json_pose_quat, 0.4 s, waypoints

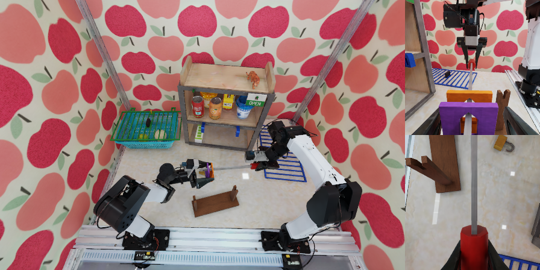R 274 -185 179, -7 41 -91, 99 16 0, 27. L 236 31 194, 15 -98 8, -99 -15 -1, 69. Camera -94 55 867, 62 1 -78, 2 -100 0
{"right": {"position": [0.274, -0.185, 0.179], "rotation": [0.163, -0.635, -0.742, -0.138], "gripper": 0.027}, "left": {"position": [0.236, 0.031, 0.194], "rotation": [0.474, 0.512, -0.445, 0.562], "gripper": 0.069}}

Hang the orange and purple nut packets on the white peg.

{"right": {"gripper": 0.000}, "left": {"position": [0.241, 0.025, 0.196], "rotation": [0.478, 0.513, -0.439, 0.562], "gripper": 0.070}}
